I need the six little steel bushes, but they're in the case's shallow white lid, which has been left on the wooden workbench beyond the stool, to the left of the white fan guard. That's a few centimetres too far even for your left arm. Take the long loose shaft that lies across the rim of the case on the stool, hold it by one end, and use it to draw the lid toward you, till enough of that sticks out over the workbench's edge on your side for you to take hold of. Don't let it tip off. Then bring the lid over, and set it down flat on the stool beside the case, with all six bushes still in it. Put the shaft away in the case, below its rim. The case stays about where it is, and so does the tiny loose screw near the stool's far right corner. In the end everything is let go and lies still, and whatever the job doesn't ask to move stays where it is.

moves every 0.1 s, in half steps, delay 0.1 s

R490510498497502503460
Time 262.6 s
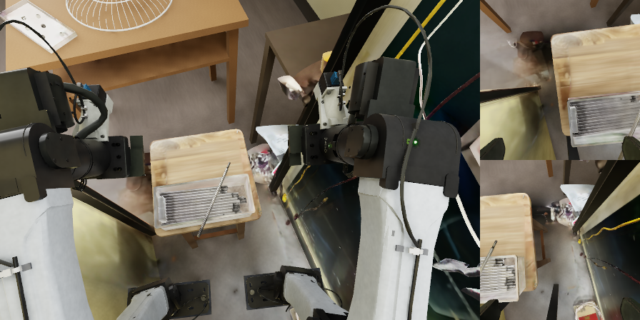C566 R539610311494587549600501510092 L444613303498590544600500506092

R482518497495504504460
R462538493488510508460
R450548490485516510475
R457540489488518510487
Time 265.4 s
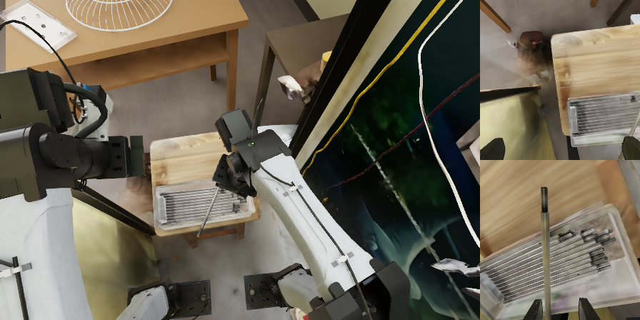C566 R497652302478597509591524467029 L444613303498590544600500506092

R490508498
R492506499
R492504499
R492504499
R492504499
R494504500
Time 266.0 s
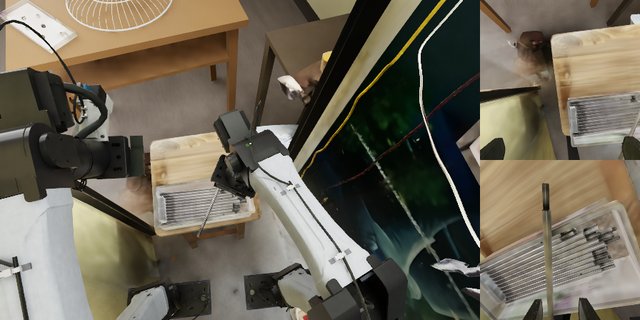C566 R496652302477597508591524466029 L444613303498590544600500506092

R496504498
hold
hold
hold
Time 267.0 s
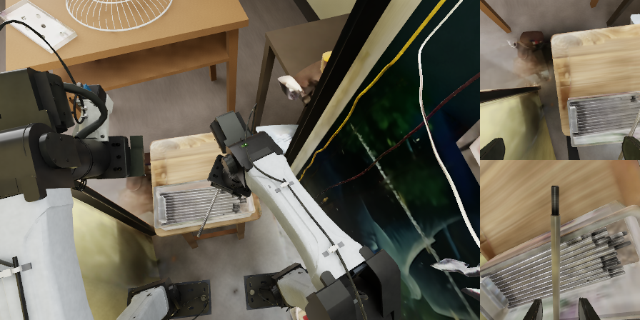C566 R494656303476597509591526466029 L444613303498590544600500506092

R493526504
R492522506499504498500
R492522506
R497516503
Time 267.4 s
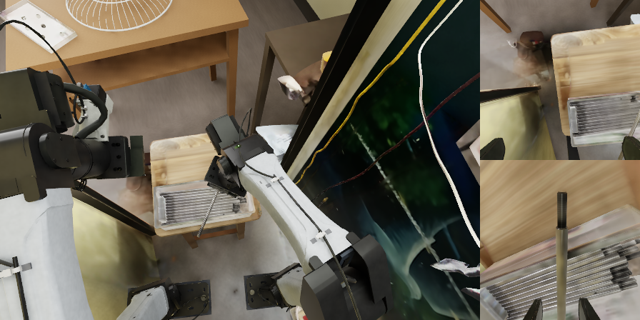C566 R492660304476597508590526465029 L444613303497590544600500506092

R500514503
R500512503
R500516503
R500516500
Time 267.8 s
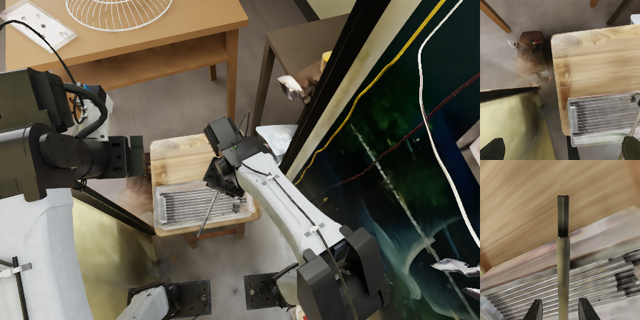C566 R491663305476597508590525464029 L444613303497590544600500506092

R501514502
R501512502
R501508502502500499472
R501504502502500499472
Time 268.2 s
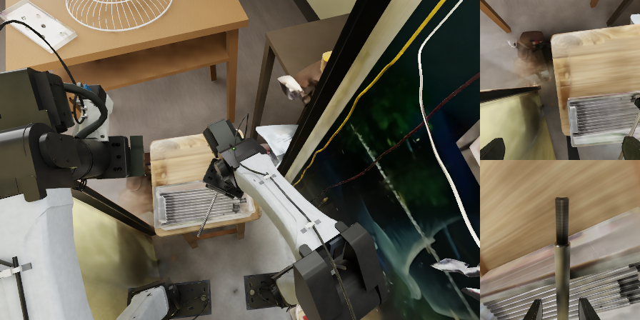C566 R490665305476597508590525464019 L444613303497590544600500506092

R503502500500500497492
R503500500500500497494
R503500500500500497494
R503500500502500499494
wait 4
R501492502
R501482504
R498466520498502501494 L500502503503498497460
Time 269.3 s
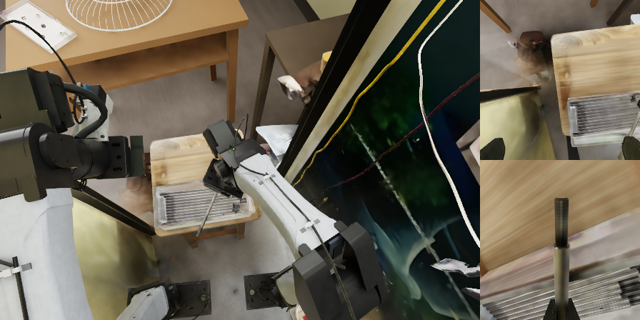C566 R490665305476597508590525464007 L444613303497590544600500506092

R493448535498504504494 L501504507506498495460
R480440569500510513494 L500508516512496490460
R475438592501516520494 L503506521519494482477
R481452582500516521494 L506502516517494480490
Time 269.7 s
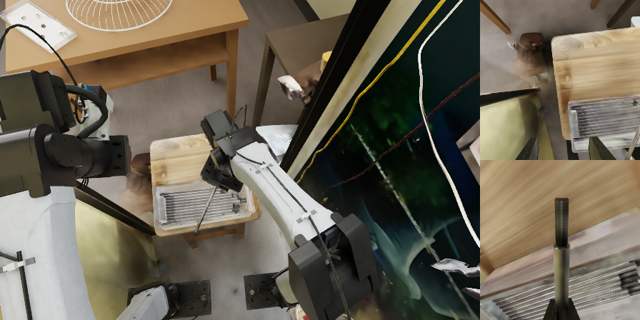C566 R489661309477597504589523462007 L443615305498589546600499507036

R479462581495516522494 L511498517520492478500
R476466583492518525494 L511498522525492476500
R472466597492522531494 L512500524526490472500
R480470569495516525494 L513498512517494477500
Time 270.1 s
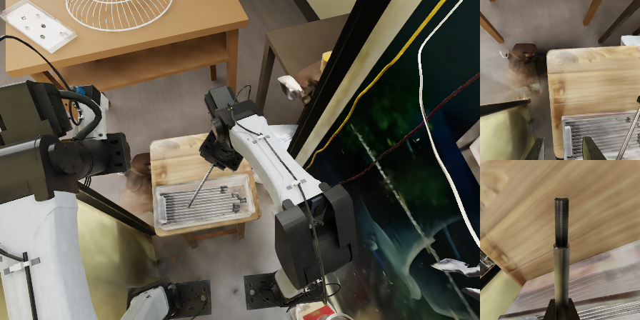C566 R487659321470595503584528453007 L442617309503584554599490510031

R479468568495516525494 L514498514518494474500
R475466576494518526494 L512498521523494475500
R472466594492522531494 L512500524526492472500
R470468594489526533494 L514502525527492467500
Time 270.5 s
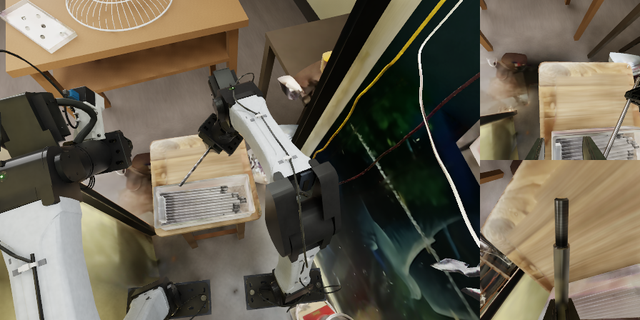C566 R483658332461592502577533445007 L442620313508578562597480513031

R463468592486528536494 L513502528528490465500
R466466571490524532494 L515500521522492468500
R458466562487526534494 L518502521524492466500
R451464560486530539494 L513502528530490464500
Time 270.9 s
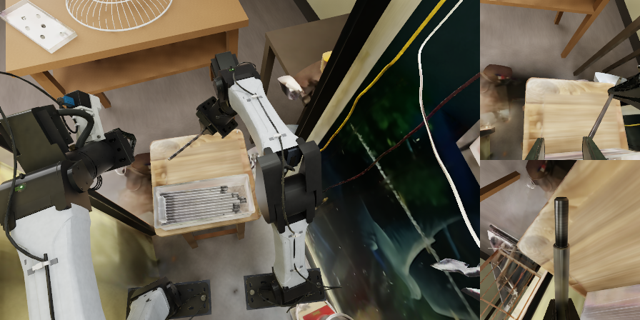C566 R478657344451587501565537434007 L443623319513567573593467514031

R441464563484532543494 L513506531532490460500
R443468556482532541494 L514508525526490457500
R454468542484526534494 L516504515519494463500
R460466534486522530494 L514502514518494466500
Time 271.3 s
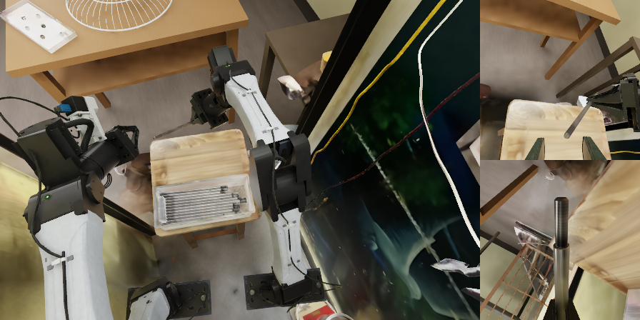C566 R470657352439579503548540422007 L443626325517552584587452513031

R463464534491520529494 L511496517521494469500
R465464533492516528494 L510500512518494472500
R473468523493512522494 L511498507512496474500
R477472517494508518494 L511498507512498477500
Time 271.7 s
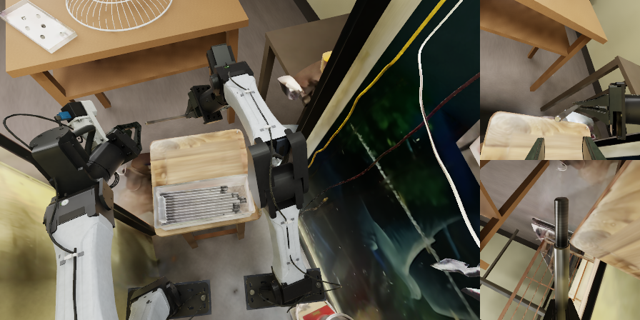C566 R466656357432573506536540416007 L443627329518541590580441511031

R480470517497506515494 L511496509512500480500
R479470515500504516494 L511502509512500480500
R480472517500502516494 L510504512510500481500
R482472513500500513494 L510510512507500481500
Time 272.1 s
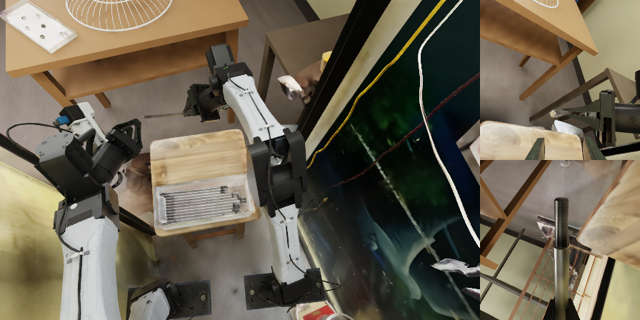C566 R465656358430571507530539413007 L443627331518531593575435507031

R486474512502500512494 L509512511504500480500
R488472510503498510494 L511510507503502485500
R489472509503498510494 L511506504501504489500
R489472509503498510494 L511502501499504493500
